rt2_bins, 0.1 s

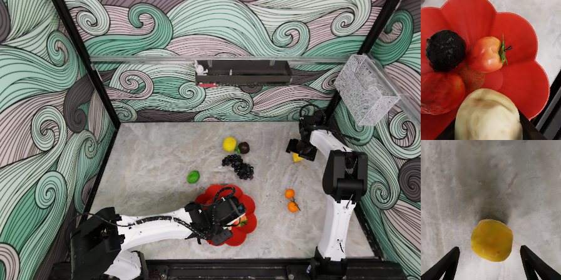R 495 -361 46, 28 -15 -95, -45 -89 1, 80. L 148 15 78, 26 -32 -91, -88 -47 -9, 59. Camera -119 59 883, 64 0 -76, 0 -100 0

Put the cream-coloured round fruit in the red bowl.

0 129 128 125 128 128 128 35 129 128 124 128 128 128 205
